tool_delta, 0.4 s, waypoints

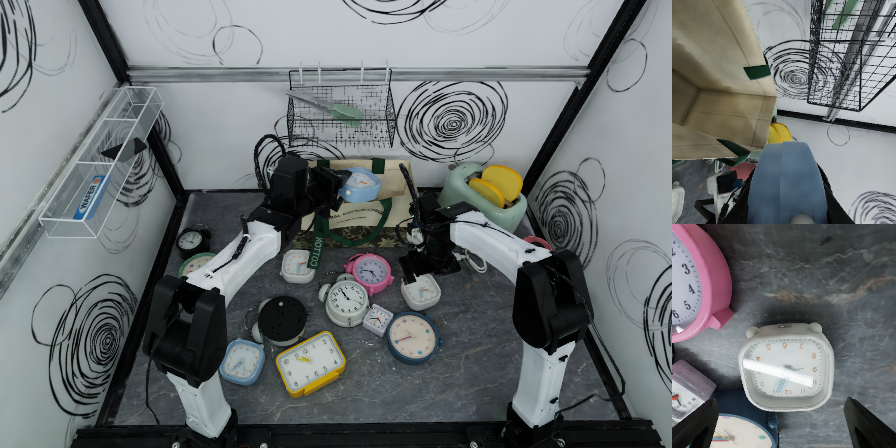R 225 797 489, -5 100 6, 96 3 27, 93. L 24 583 611, 66 25 71, 14 -97 21, 38. Camera 886, 0 77 64, 100 0 0

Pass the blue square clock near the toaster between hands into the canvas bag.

R501499507499500491501 L506491500506503495487
